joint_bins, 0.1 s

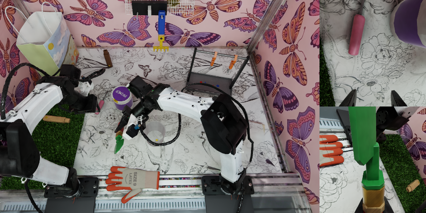R joints 50 115 84 -37 -57 -105, 179 115 144, -50 71 -49, 42 70 58, 20. L joints -5 90 63 -55 13 -3, 294 242 104, 13 -25 -96, -5 -97 24, 43. Camera -93 -21 849, 47 -2 -88, -2 -100 2

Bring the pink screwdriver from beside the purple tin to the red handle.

128 128 128 128 128 128 0 127 133 128 133 124 132 127
